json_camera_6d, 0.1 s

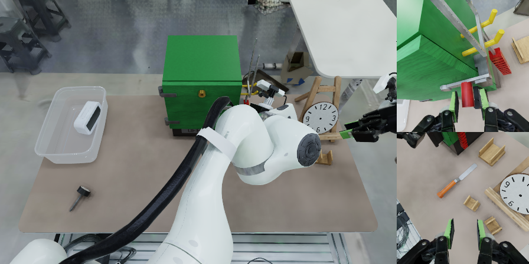R 428 -4 725, -50 20 84, 66 -54 52, 39. L 120 -58 814, -29 -28 91, 89 27 37, 36. Camera 867, -1 -56 -83
{"right": {"position": [0.428, -0.004, 0.725], "rotation": [-0.564, -0.815, -0.137, 0.657, -0.543, 0.523], "gripper": 0.039}, "left": {"position": [0.120, -0.058, 0.814], "rotation": [0.350, -0.920, -0.175, 0.890, 0.269, 0.367], "gripper": 0.036}}

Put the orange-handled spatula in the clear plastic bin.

{"right": {"position": [0.428, -0.004, 0.725], "rotation": [-0.563, -0.815, -0.138, 0.657, -0.543, 0.523], "gripper": 0.040}, "left": {"position": [0.120, -0.056, 0.810], "rotation": [0.351, -0.920, -0.172, 0.890, 0.270, 0.367], "gripper": 0.036}}
